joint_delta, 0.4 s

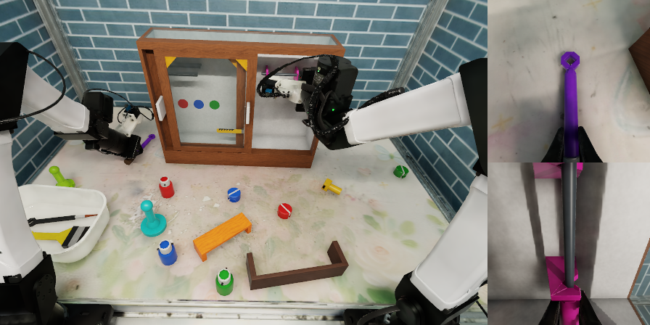R joints 23 98 54 44 23 -90, 488 -172 263, 100 -1 -1, 1 0 100, 18. L joints 5 117 63 2 12 15, 476 308 15, 61 -16 -77, -26 -97 0, 16. Camera -118 -12 522, 74 -2 -68, 1 -100 3

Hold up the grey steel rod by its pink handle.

R500499501505500501498 L500500500500500500512
